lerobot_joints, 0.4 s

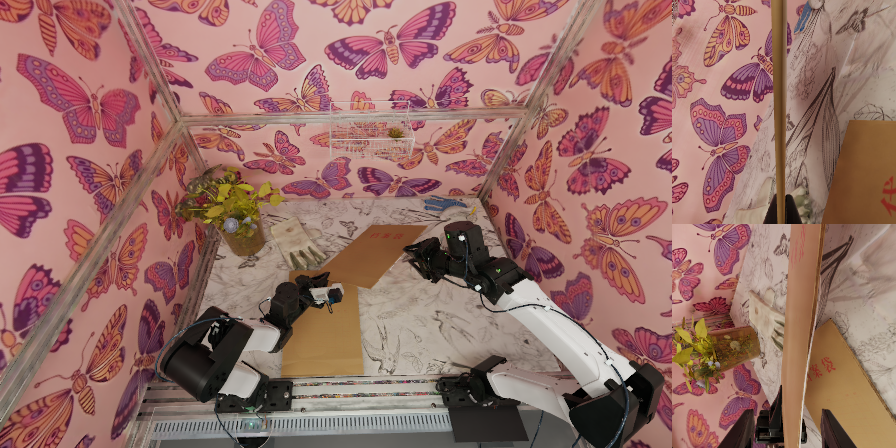R joints 26 64 59 -35 -10 80, 287 -130 250, 60 50 -62, -46 -41 -78, 40. L joints -30 83 12 58 8 58, 300 108 127, 77 -60 -21, -47 -33 -82, 3. Camera -126 73 891, 64 0 -77, -2 -100 -2
{"right_j1.pos": 25.7, "right_j2.pos": 63.9, "right_j3.pos": 59.0, "right_j4.pos": -34.6, "right_j5.pos": -10.3, "right_j6.pos": 79.7, "right_grip.pos": 42, "left_j1.pos": -29.9, "left_j2.pos": 83.0, "left_j3.pos": 12.3, "left_j4.pos": 58.4, "left_j5.pos": 8.0, "left_j6.pos": 58.5, "left_grip.pos": 3}

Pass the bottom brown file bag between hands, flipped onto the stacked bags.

{"right_j1.pos": 26.0, "right_j2.pos": 63.6, "right_j3.pos": 60.2, "right_j4.pos": -34.5, "right_j5.pos": -9.9, "right_j6.pos": 79.7, "right_grip.pos": 42, "left_j1.pos": -29.9, "left_j2.pos": 82.4, "left_j3.pos": 12.3, "left_j4.pos": 61.5, "left_j5.pos": 8.4, "left_j6.pos": 57.0, "left_grip.pos": 0}
